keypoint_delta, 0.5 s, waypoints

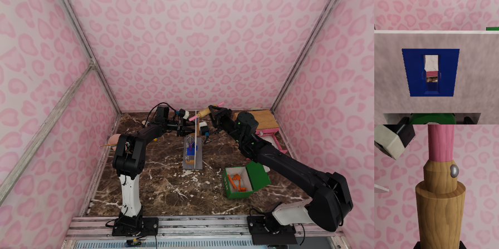R 98 512 506, -57 2 82, -1 -100 1, 27. L 25 669 534, 99 12 -5, -5 -2 -100, 48. Camera 873, -1 77 64, 100 2 0

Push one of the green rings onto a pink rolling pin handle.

R500500500500489500500510500 L500500501501502499500501508
